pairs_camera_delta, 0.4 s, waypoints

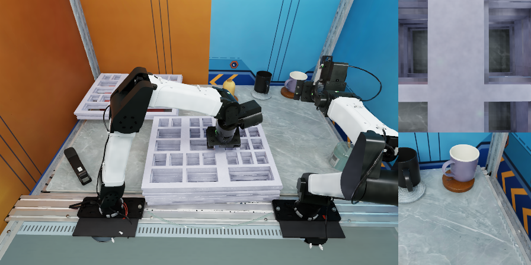R 405 -152 824, 24 -30 92, 97 14 -20, 93. L 78 42 821, -1 38 92, 100 -4 3, 61. Camera 676, 1 -74 -67

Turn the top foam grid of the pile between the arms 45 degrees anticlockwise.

R: position x=+0 y=+0 z=+0 rotation rx=+0.1 ry=-0.1 rz=+0.0 | L: position x=-6 y=+0 z=-2 rotation rx=+1.6 ry=-0.5 rz=+1.4 grip=-1
